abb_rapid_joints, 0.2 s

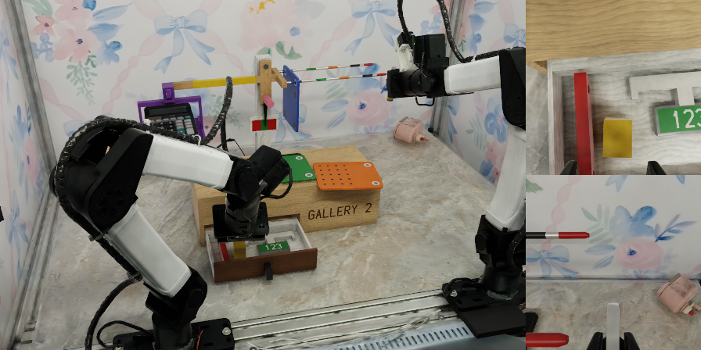R joints 3 90 66 4 3 1, 497 -290 264, 94 0 -34, 0 -100 0, 14. L joints -54 63 34 -38 -26 -45, 192 160 81, 54 -3 -84, -8 -100 -1, 42. Camera -658 297 701, 85 -19 -49, -21 -98 0
T_ROB_R: MoveAbsJ [3.3,89.9,66.2,4.3,2.8,0.7], vmax, fine, tool0;
T_ROB_R: g_MoveTo 14.1;
T_ROB_L: MoveAbsJ [-54.2,63.3,33.6,-37.6,-25.9,-44.6], vmax, fine, tool0;
T_ROB_L: g_MoveTo 42.2;

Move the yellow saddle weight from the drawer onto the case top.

T_ROB_R: MoveAbsJ [4.7,89.4,65.3,4.5,4.0,1.3], vmax, fine, tool0;
T_ROB_R: g_MoveTo 0.0;
T_ROB_L: MoveAbsJ [-51.8,66.6,31.7,-28.7,-23.7,-40.3], vmax, fine, tool0;
T_ROB_L: g_MoveTo 41.2;
